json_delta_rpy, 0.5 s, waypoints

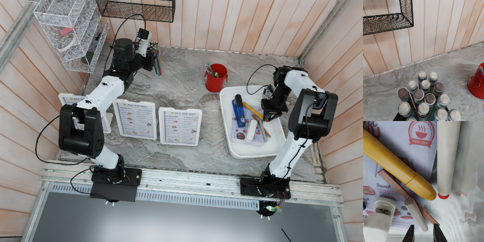R 301 -326 61, -25 4 -97, 4 -100 -6, 21. L 459 196 259, 85 -41 -33, -43 -90 1, 31. Camera -188 38 921, 46 2 -89, 8 -100 2

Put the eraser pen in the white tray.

{"right": {"position": {"x": -7.0, "y": 4.3, "z": 1.0}, "rotation": {"roll": 1.4, "pitch": 1.6, "yaw": 0.1}, "grip": 0.21}, "left": {"position": {"x": 0.0, "y": -0.1, "z": -0.1}, "rotation": {"roll": 0.0, "pitch": 0.1, "yaw": -0.1}, "grip": 0.00}}
